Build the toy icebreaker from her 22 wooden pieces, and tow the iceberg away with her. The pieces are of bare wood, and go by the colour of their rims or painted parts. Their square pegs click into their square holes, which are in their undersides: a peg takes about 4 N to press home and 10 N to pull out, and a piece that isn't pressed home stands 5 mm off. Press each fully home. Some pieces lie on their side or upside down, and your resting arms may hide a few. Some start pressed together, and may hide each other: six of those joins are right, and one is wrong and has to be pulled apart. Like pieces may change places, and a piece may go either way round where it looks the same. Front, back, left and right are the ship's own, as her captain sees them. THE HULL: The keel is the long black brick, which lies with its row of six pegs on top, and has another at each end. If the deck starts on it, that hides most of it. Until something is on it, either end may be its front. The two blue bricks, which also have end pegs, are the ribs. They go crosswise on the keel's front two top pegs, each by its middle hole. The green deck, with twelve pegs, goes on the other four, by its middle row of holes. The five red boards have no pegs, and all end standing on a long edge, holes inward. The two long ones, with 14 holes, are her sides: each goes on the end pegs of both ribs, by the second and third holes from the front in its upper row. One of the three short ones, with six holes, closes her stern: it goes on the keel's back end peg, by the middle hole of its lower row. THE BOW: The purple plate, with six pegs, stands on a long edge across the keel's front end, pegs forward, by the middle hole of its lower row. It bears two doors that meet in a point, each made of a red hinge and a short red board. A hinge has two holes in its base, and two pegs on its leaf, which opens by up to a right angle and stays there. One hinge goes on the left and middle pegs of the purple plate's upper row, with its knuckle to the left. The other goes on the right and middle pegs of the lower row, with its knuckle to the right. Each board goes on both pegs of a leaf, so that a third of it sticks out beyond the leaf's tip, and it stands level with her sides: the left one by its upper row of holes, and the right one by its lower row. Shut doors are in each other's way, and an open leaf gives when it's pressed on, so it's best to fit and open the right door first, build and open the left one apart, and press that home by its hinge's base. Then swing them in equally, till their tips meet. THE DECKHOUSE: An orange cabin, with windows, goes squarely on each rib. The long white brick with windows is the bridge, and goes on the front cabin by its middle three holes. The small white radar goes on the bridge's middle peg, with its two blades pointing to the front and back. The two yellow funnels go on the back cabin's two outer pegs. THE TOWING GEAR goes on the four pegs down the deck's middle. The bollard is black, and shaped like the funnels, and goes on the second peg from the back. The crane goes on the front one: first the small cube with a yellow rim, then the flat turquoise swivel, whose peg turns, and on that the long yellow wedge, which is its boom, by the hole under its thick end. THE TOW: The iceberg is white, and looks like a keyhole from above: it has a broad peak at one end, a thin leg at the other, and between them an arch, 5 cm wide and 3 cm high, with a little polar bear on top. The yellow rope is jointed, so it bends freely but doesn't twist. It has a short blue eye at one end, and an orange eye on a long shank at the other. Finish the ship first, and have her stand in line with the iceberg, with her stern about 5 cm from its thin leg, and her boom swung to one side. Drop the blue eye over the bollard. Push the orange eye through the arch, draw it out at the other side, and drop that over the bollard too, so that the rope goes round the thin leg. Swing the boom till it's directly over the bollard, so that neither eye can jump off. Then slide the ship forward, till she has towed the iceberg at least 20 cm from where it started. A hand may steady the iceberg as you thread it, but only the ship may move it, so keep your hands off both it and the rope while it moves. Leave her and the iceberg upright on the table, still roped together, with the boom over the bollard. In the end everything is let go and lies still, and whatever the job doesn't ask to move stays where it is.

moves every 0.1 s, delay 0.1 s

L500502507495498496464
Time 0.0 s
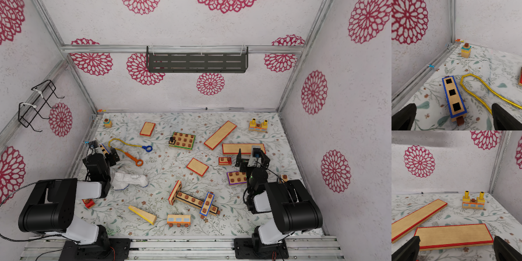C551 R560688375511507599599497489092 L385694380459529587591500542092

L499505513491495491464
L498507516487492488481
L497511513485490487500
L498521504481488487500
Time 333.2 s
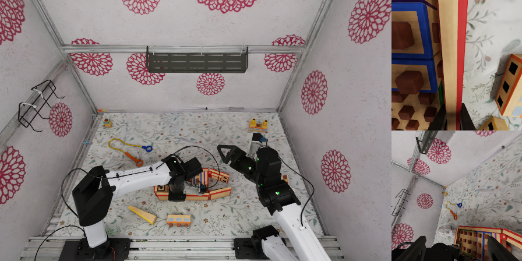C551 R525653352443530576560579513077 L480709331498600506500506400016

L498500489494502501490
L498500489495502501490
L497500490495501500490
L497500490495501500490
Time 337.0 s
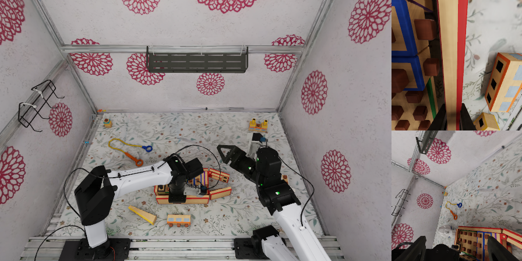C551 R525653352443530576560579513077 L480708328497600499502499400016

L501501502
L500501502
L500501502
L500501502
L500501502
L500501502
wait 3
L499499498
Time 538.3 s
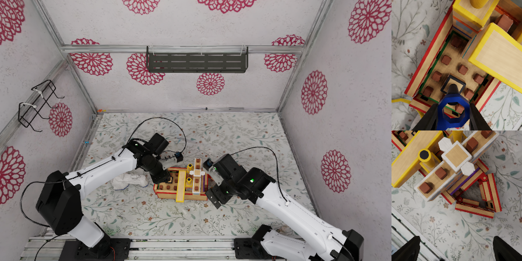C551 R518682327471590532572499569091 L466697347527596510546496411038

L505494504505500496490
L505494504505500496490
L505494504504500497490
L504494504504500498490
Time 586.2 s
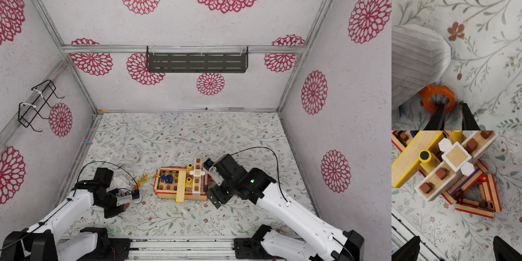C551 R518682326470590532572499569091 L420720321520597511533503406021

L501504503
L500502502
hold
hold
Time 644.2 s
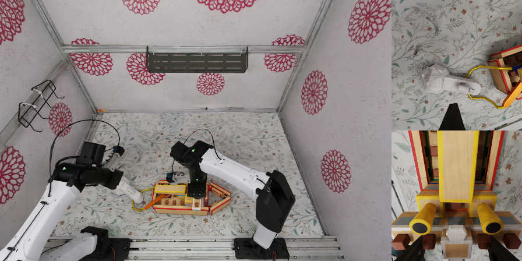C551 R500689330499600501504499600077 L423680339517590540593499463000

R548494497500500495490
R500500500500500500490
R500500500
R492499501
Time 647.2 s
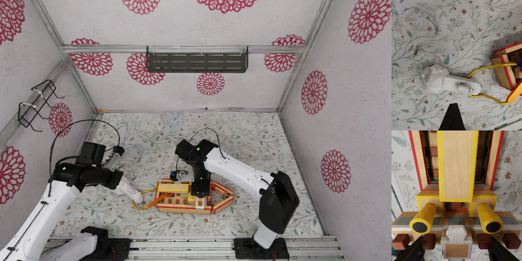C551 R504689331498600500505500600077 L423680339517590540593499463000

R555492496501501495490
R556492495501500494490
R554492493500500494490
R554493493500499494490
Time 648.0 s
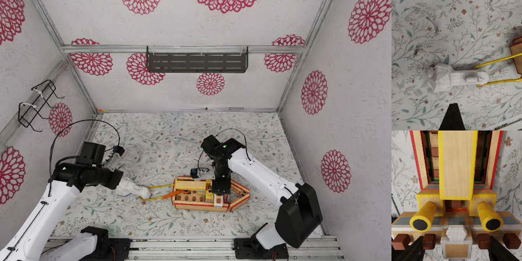C551 R522689334496600502507499600077 L423680339517590540593499463000

R553493488499498494490
R551493487499498494490
R550494485499497494490
R549494484499497494490
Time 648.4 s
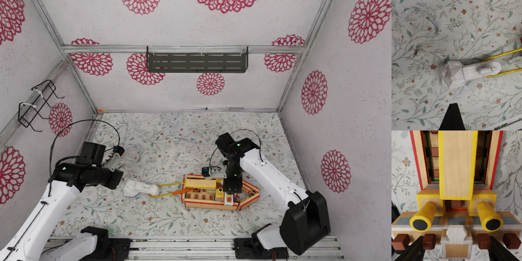C551 R534689335496600502508498600077 L423680339517590540593499463000

R549494484498496494490
R548495483498497494490
R547495483498496494490
R545495482498496494490
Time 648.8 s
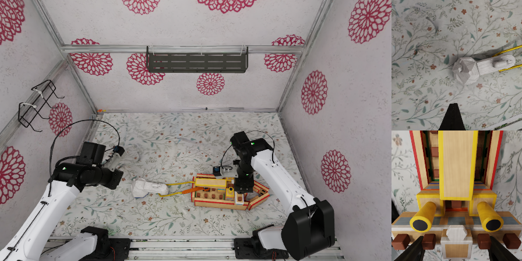C551 R543689336497600503509498600077 L423680339517590540593499463000

R544495482498496494490
R544495482498496494490
R543495482498496495490
R543496481498496495490
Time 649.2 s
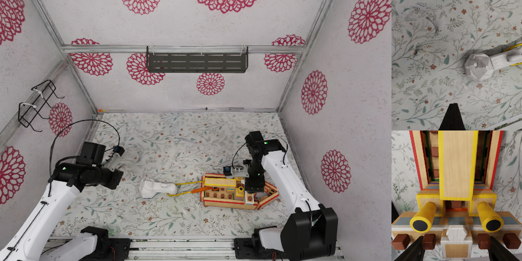C551 R554689336497600503509497600077 L423680339517590540593499463000

R542496481498496495490
R540496481498495495490
R537496482497495495490
R529496482497495495490
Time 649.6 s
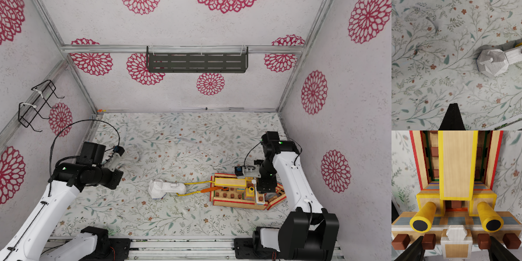C551 R565689336497600504509497600077 L423680339517590540593499463000

R526497483497495495490
R522497484497495495490
R521497484497496496490
R518497484497497496490
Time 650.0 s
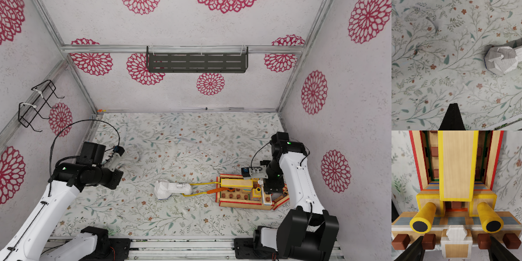C551 R569689335498600504507496600077 L423680339517590540593499463000

R518497485497497496490
R518497485497498495490
R518497485497498496490
R518497486497498496490
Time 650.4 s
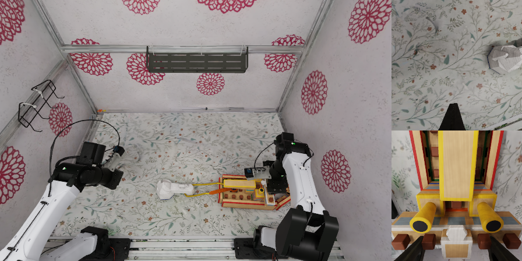C551 R572689335497600504506496600077 L423680339517590540593499463000

R518497486497498495490
R515497487497498495490
R513497487497498495490
R512497487497499495490
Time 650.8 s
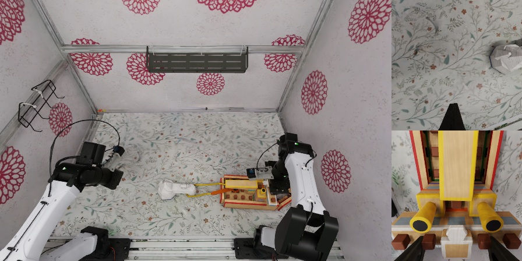C551 R573689335497600504506496600077 L423680339517590540593499463000

R512497487497499495490
R512497487497499495490
R511497487497499495490
R508497488497499496490
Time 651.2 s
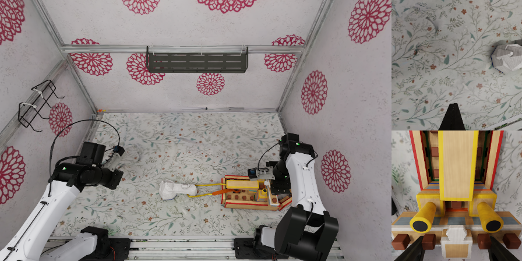C551 R575689334499600504506496600077 L423680339517590540593499463000

R501497491498499498490
R499498493
R499498493
R499500494
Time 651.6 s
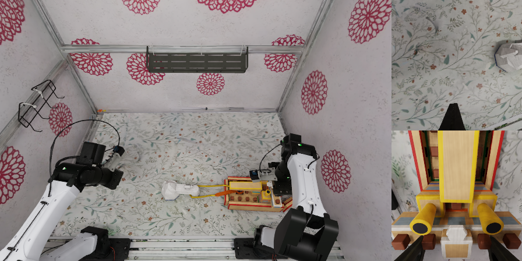C551 R577688333502600503506496600077 L423680339517590540593499463000

R498501496
R498501497
R498502497
R498502497
R498502497
R498501497
R498501497
R498501498
R498501498
R498501498
R498501498
R502501497
R505501497
R508501497
R510501497
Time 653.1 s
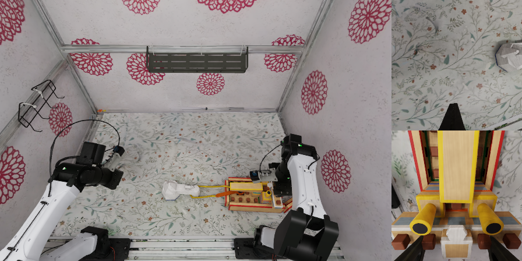C551 R577688332502600502506497600077 L423680339517590540593499463000

R509501499
R506502504
R504504507501499502490
R503506508501499503490
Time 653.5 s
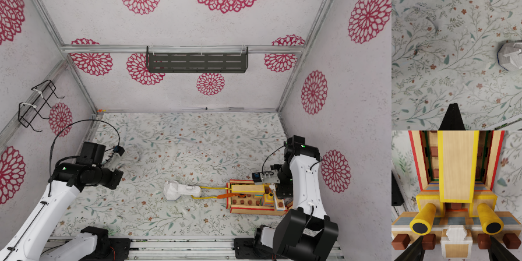C551 R579688330502600501506499600077 L423680339517590540593499463000

R502508509501499504490
R501509510502499504490
R500509510502500504490
R499508510502500504490
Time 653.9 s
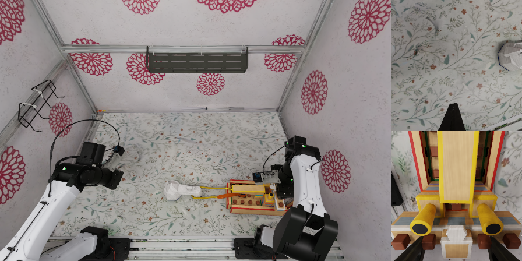C551 R579689330501600500505500600077 L423680339517590540593499463000

R499507510502500504490
R499507510502501503490
R499507510502501503490
R499507510502501503490
R500507510502501503490
R500507509502501503490
R500507509502500503490
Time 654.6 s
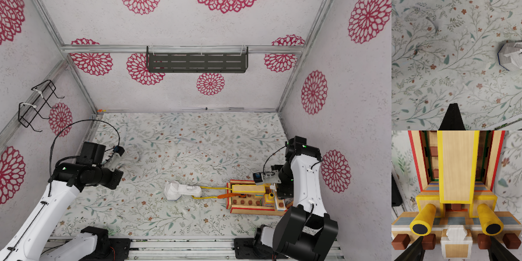C551 R579689330500600500505500600077 L423680339517590540593499463000

R500506509
R499506509
R499507509
R499506509
R499506509
R495506505501500502490
R492505501
R493505501501501502515
R493506501500501502515
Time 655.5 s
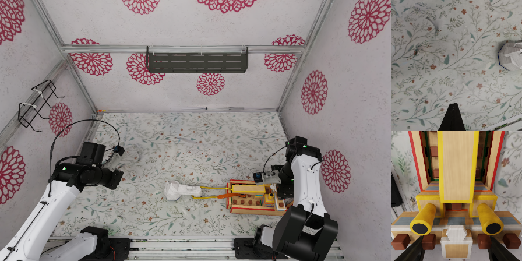C551 R579689330500600501505499600077 L423680339517590540593499463000

R494506501500501503514
R495504503
R495504503
R495504503
R495494503
R495484502
R496472503507501500500
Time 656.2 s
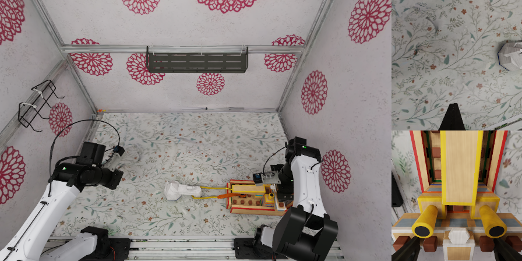C551 R579689330499600500505500600090 L423680339517590540593499463000

R498461503513501496500
R500459502520502493500
R501459501524502491500
R501471501518502493500
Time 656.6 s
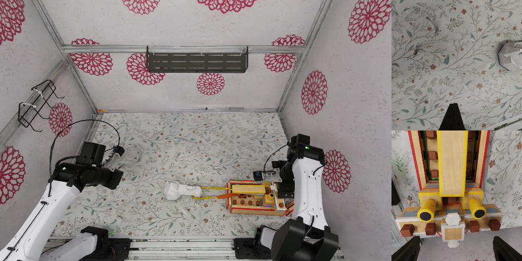C551 R578680330503599515504485599091 L423680339517590540593499463000

R502482503511502496500
R503492505505502498500
R504494506503502499500
R503494506504502499500
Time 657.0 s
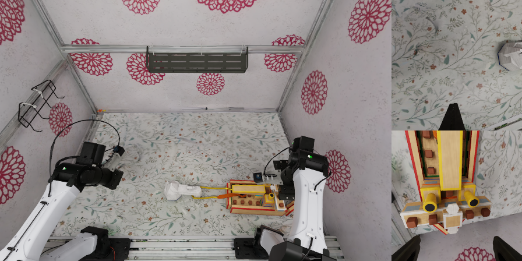C551 R578677330505598521503479598091 L423680339517590540593499463000

R503493506504502498500
R503493505504502498500
R503493504503502499500
R502494503503501499500
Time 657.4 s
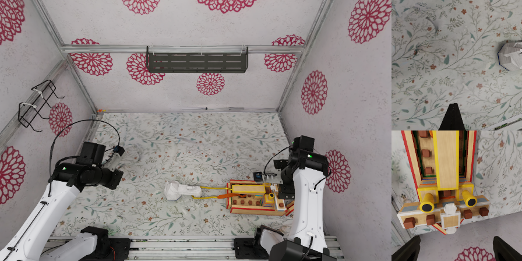C551 R578677330506597522505478597091 L423680339517590540593499463000

R502495502
R501498500
hold
hold
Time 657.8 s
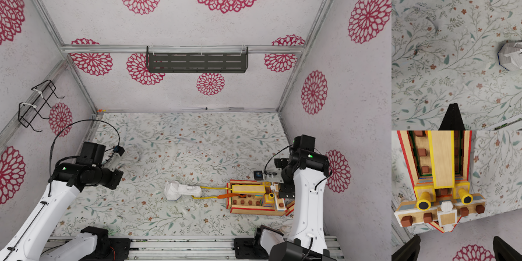C551 R578676331506597524505475597091 L423680339517590540593499463000

hold
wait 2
L500500500500500500540
L500501500500500500540
L500500500500500500540
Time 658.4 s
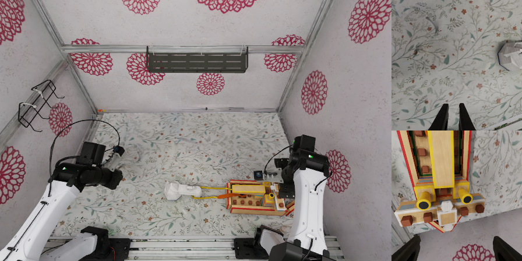C551 R578675331506597524505475597091 L423680339517590540593499463039

L500500500500500499540
L500501500500500499540
L500500500500500500526
L501500499500501500510
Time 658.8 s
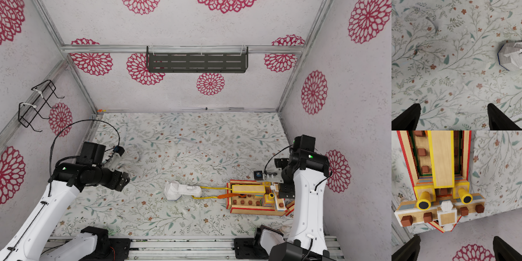C551 R578675331506597524505475597091 L423680339517590540593499463089

hold
hold
hold
hold
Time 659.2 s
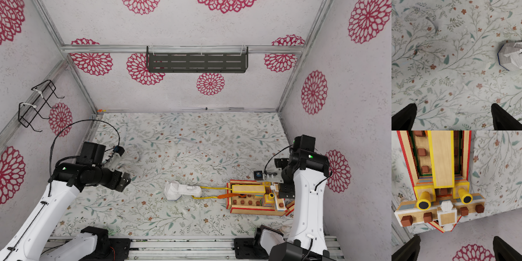C551 R578675331506597524505475597091 L423680339517590540593499463091

hold
hold
hold
hold
